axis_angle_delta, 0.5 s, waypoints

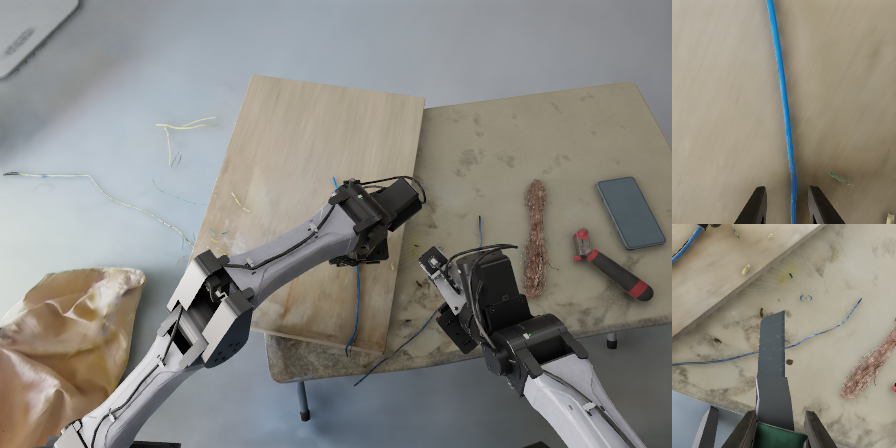R 258 -232 128, 51 4 -86, 60 -73 32, 31. L 379 -60 22, 23 6 -97, 14 -99 -2, 28. Camera -5 -47 904, 45 2 -89, 5 -100 0

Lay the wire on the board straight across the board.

right position: 0.0 0.0 0.0; gripper: 0.0
left position: 0.2 -0.3 -1.2; rotation: -0.71 -0.48 0.52 0.9; gripper: 2.7
